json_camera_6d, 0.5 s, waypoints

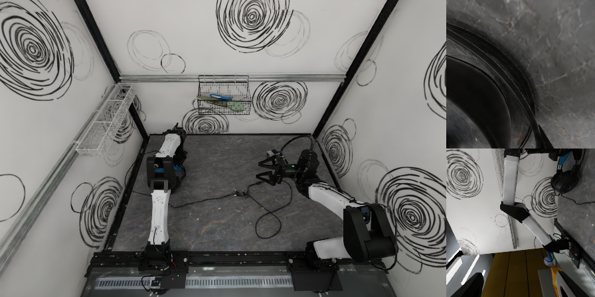R 150 89 746, -100 -1 3, 1 73 69, 74. L -258 98 1060, -15 67 72, 42 -62 66, 25. Camera 899, 0 -65 -76
{"right": {"position": [0.150, 0.089, 0.746], "rotation": [0.027, -0.687, 0.726, 0.009, 0.726, 0.687], "gripper": 0.074}, "left": {"position": [-0.258, 0.098, 1.060], "rotation": [-0.895, -0.403, 0.190, 0.420, -0.621, 0.662], "gripper": 0.025}}

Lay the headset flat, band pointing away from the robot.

{"right": {"position": [0.150, 0.089, 0.746], "rotation": [0.027, -0.687, 0.727, 0.009, 0.727, 0.687], "gripper": 0.074}, "left": {"position": [-0.257, 0.101, 1.056], "rotation": [-0.895, -0.399, 0.199, 0.421, -0.609, 0.672], "gripper": 0.000}}
